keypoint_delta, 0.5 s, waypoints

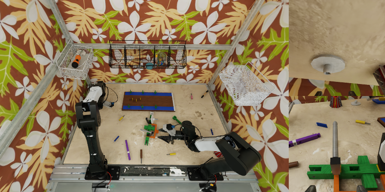R 108 782 319, -94 28 19, 20 2 98, 45. L -363 806 531, -43 90 -2, 15 5 -99, 30. Camera 874, 1 78 63, 100 -1 0

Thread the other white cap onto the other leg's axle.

R503499497500497505498495497 L491499515481489489486493499
